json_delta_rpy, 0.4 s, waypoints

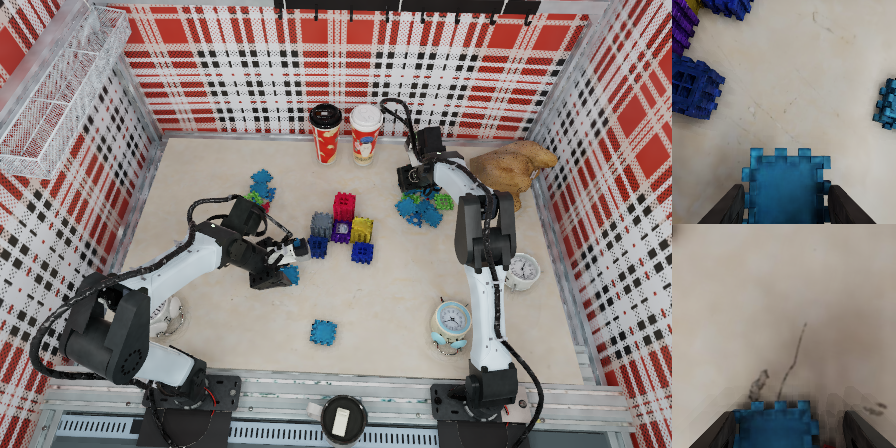R 586 -195 20, 49 14 -86, 27 -96 0, 64. L 248 123 86, 12 -53 -84, -98 -20 -1, 48. Camera -169 -8 942, 54 2 -84, 4 -100 0

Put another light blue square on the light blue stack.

{"right": {"position": {"x": -1.2, "y": 3.4, "z": -5.0}, "rotation": {"roll": 0.7, "pitch": -0.2, "yaw": 1.3}, "grip": 0.71}, "left": {"position": {"x": -97.0, "y": -29.8, "z": -23.7}, "rotation": {"roll": -2.1, "pitch": 1.9, "yaw": -16.4}, "grip": 0.40}}
